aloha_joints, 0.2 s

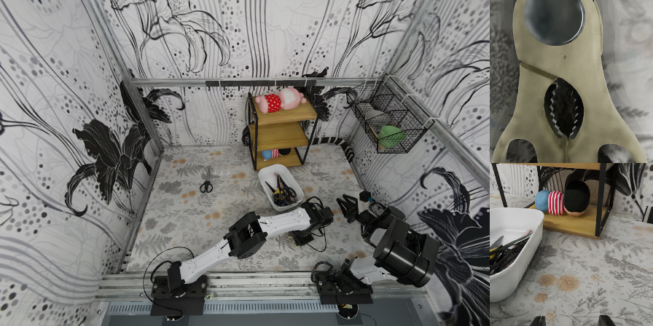R joints -42 82 15 40 -69 -25, 293 -362 133, 87 47 -16, 48 -88 -2, 36. L joints -70 150 134 -75 -1 -4, 174 -159 14, 4 3 -100, -92 -40 -5, 32. Camera -128 62 893, 64 -1 -77, -1 -100 -1
[-1.227, 2.619, 2.343, -1.306, -0.023, -0.069, 0.36, -0.736, 1.436, 0.263, 0.690, -1.201, -0.433, 0.40]

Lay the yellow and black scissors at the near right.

[-1.232, 2.601, 2.316, -1.281, -0.027, -0.061, 0.00, -0.736, 1.436, 0.263, 0.690, -1.201, -0.433, 0.40]
